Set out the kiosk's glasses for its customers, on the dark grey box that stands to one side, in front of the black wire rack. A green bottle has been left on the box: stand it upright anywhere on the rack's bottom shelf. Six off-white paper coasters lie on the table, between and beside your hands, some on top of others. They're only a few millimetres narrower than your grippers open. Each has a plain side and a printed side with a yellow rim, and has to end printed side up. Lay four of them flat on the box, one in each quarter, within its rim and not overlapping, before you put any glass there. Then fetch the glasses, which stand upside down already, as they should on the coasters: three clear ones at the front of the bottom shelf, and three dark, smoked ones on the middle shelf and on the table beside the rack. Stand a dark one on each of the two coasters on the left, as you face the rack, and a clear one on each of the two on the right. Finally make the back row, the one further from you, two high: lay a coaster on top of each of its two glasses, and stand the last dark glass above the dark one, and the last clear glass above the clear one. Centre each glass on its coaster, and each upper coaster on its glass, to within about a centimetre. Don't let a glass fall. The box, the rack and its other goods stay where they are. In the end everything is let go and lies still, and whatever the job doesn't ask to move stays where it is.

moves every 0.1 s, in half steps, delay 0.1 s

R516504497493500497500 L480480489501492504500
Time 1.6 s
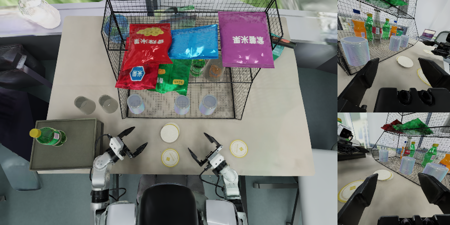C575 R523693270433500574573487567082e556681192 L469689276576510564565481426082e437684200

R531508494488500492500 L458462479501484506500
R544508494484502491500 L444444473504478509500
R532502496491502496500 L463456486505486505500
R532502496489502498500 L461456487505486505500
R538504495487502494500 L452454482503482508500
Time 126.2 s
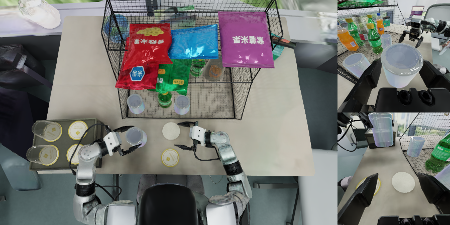C575 R506696278406531517518502598082e560682225 L464676274583532546548500412067e426676211

R536504532499516496500 L427464511498466498490
R534504530499516496500 L429468511498468500490
R536504530500518498500 L429466511498466500490
R536504528500518498500 L423466510498464500490
R533504527500518500500 L426468509498466498490
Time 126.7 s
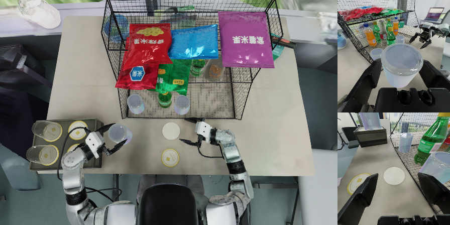C575 R512697283410533526529502596082e561682226 L451669276570532564567500426067e424673208

R533506525500518500500 L423470510498466498490
R531508527500518500500 L418470509498464498490
R529506525500516502500 L422474508498466500490
R528508530500518502500 L420484508498466498490
R524506534503518504500 L413494512498464498490
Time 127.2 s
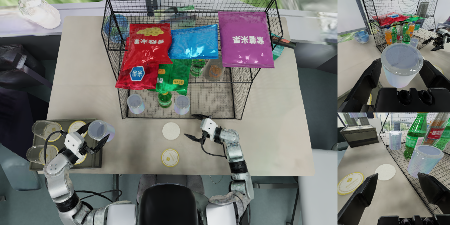C575 R518699288413533537540502592082e561682226 L436662278555531578582500443067e423670207

R522506533502516502500 L419500511496466501490
R519508535504516501500 L417514513496466503490
R517510538504516501500 L417526513496466503490
R515512538505516503500 L413532514498466502490
R513508526502510502500 L441526509496476503490
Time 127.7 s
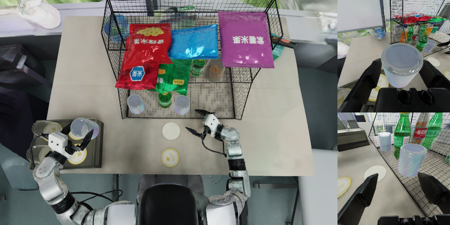C575 R520700295417530547549503587082e559682228 L420665281535531588593498464067e423670207

R510508523502508502500 L451522509498482502490
R508506523504508499500 L457520508498484502490
R508506523504508499500 L455522508498484502490
R507506519502508500500 L462520505496486503490
R507504515502506500500 L469516506498488502490
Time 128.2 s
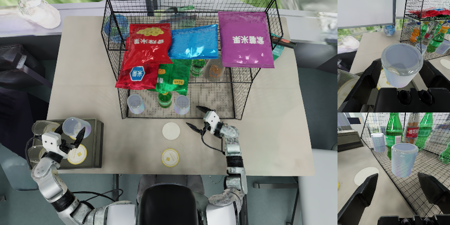C575 R521702300419528551554503584082e558683230 L411670282525532592597498475067e423671207

R504504513 L474512505498490502490
R504502511504504499500 L476510504498490502490
R504502511 L478510502498492502490
R504502511 L478510502498492502490
R506502511502504500500 L478508502499492504490
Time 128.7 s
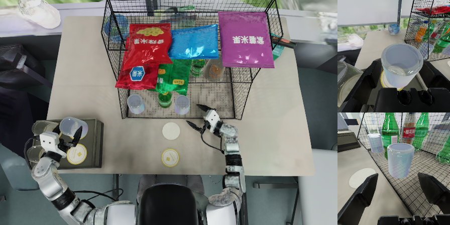C575 R522702302420526554556502583082e557683231 L407672283519532593598498480067e424672208

R503502508 L482506501499494504490
R503500506 L488502500
R503500504 L492500499
L494500499
L494500499
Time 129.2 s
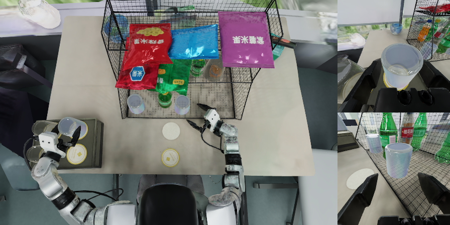C575 R522703302420526555557502582082e556683231 L406673283518532593598499482067e424672208

L494500499
L496498501
L496498501
hold
hold
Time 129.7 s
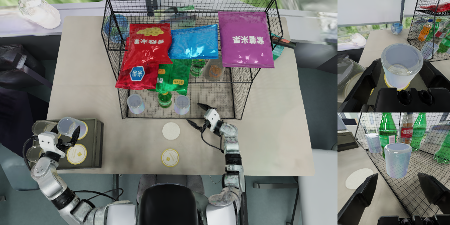C575 R522702303420526555557501582082e556683232 L405673283517533593598499483067e424672208

hold
hold
R479506516 L498508500
R455512534 L494516499
R443520543 L496518501
R444526540 L498518500
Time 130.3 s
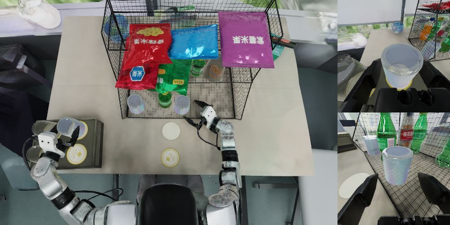C575 R514703309420524555557501582082e552683237 L404675283516533593599500483067e424672208

R457524530 L502510500
R467520522 L502504500
R483514509497500496476 L502502500500500498516
R492508501497498496476 L502502500500500498516
R495504497500498498486 L502502500500500498511
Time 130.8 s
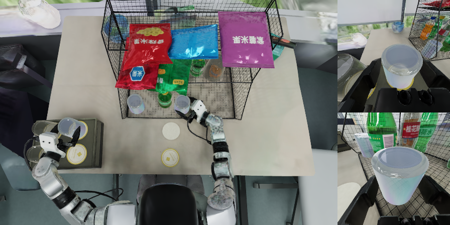C575 R509706313421526555558502582069e547681243 L404676284516532593599501483081e424673208

R495504497500498498490 L502504498
R496502499500498498490 L502504498
R496504499500498498490 L502504498
R498504498 L502504498
R498502498
L498492486
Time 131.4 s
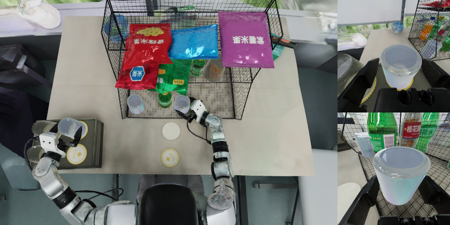C575 R509705313421526555557501582069e547681243 L404676283516532593599500483081e424673208

L495482474
L496484478
R502496498 L496478480
R504490497 L496478480
R503488495 L496480478
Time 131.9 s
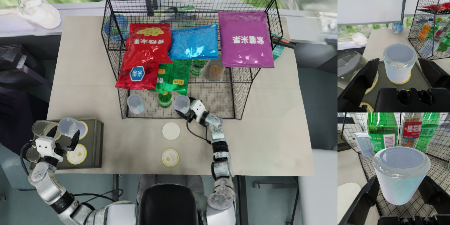C575 R509705313421527555557501582069e547681243 L403673279516533593599499484081e424672205

R504484499 L497482482
R504482501 L497484484
R504480501 L498486486
R502478502 L498486486
R503476504505502505490 L498488486
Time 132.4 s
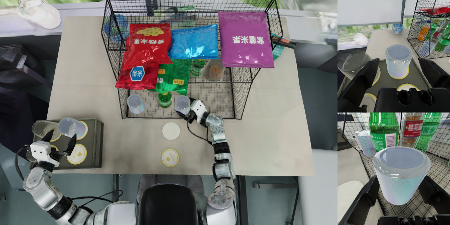C575 R510705312421530554557502582069e548682242 L403670275516532593599499483081e424670203

R501476504505500505490 L498488488
R501476506505500505490 L499492494
R501478506505502505490 L500496498
R499478506507500507490
R499476506507500507490
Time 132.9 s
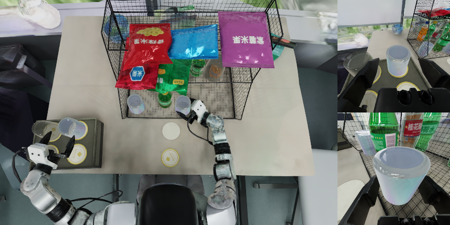C575 R510705311421531554557502582069e549682241 L402668274516532593599499483081e424670202

R499480506507500507490
R499482506505502505490
R499486506
R498490502
R500496502
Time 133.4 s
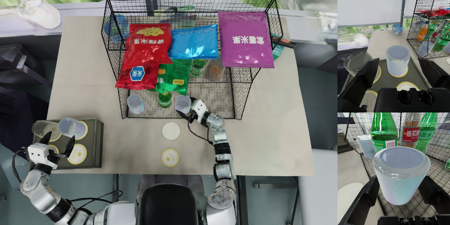C575 R510703312421527555557502582069e549682241 L402668274516532593599500483081e424670202

hold
hold
R518502487 L522482488504512499500
R536500475 L545462478506524499500
R539498471 L551454477508526501500
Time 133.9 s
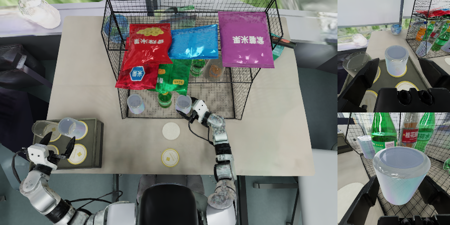C575 R513703310421527555558501582069e550682240 L406666272522531592597500477081e423669201

R519478470500492500490 L562450475510532500500
R503458469500484500490 L574446472510538498500
R483452471500478500490 L585458475508542499500
R469456473498478502490 L586472479506542499500
R472472481498484502490 L562488485504530499500
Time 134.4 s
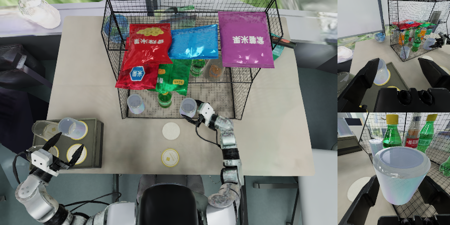C575 R513695305416527547549501587069e555681237 L421655267547525585587503451081e423667199

R475482474498482500490 L561502489502528498500
R480492467498480498490 L570512492502530498500
R482496467498482498490 L566514494500528498500
R483500462500482500490 L570516495500530498500
R484506454498482500490 L575520499500532498500e502506500
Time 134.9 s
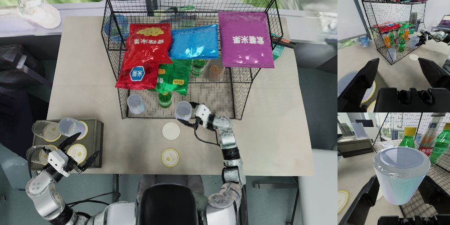C575 R508691299410527535537501593069e556681237 L435657265564524573575503434081e424669199

R486508456498484500490 L571522497502530498500e502504500
R480506455500482500490 L571524499500530498500
R475508452500482500490 L575524501500532498500
R475510452498484500490 L571522499500530498500
R473510454498486500490 L569528502500530498500
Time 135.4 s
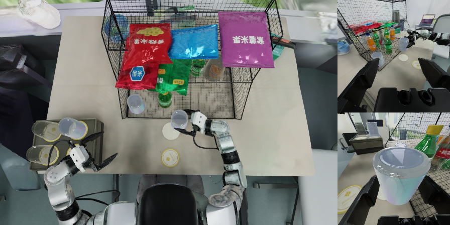C575 R504692289406526523524500597069e557682234 L451661265580524555556502417081e424670201

R470508455498486500490 L572536503498530498500
R468510455498488500490 L570540506498528500500
R466510457498488500490 L567548508496526503500
R466512459498490498490 L563554511497526505500
R469512461498490498490 L559556512495526505500
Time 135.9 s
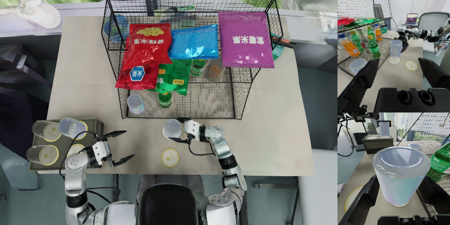C575 R497693280404525514514500599069e557683231 L466669266590526535536502407081e425673207

R478514469498494498490 L542544509496518503500
R481512475498496498490 L536540508496514503500
R482512479498496498490 L532536508496512503500
R482512479 L530532511499512504500
R487512482497498496490 L524528508498510502500
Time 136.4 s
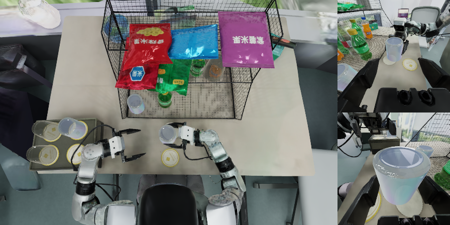C575 R492693275404525509509500600069e556684229 L474678267593529523525500403081e426676213

R489512484 L521522506498508502500
R491512485498498498490 L518518507500506500500
R494512487 L517514505500506500500
R494510487 L515512505
R494510489498498498490 L515512505500506502500
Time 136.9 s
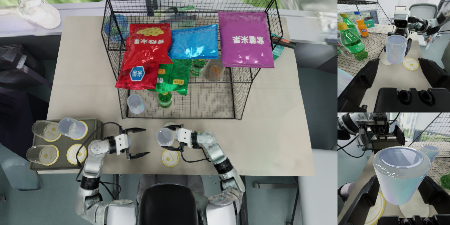C575 R490694273404526507508500600069e555685229 L477682268593531519521499402081e427677216

R492508489 L515512505502506502500
R494510491 L513508504
R497508494 L509502503
R499508496 L507498503
R499508496 L507496503
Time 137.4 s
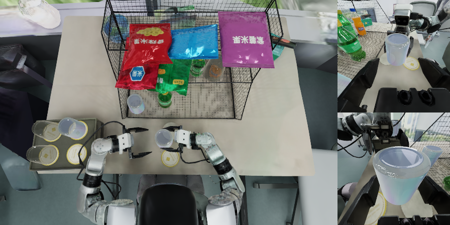C575 R489694272404526506507500600069e555685228 L478684269593532517519499402081e428678217

R499508496 L507498503
R499508496 L507496503
R500506498 L504498501
hold
hold
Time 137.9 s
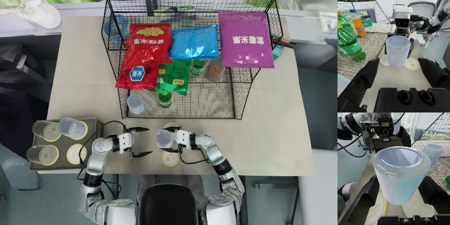C575 R489695272404526506507501600069e555685228 L479684269593532517518499402081e429678218

hold
L524506508
L547514514
L564518515
L565520511
L552516507
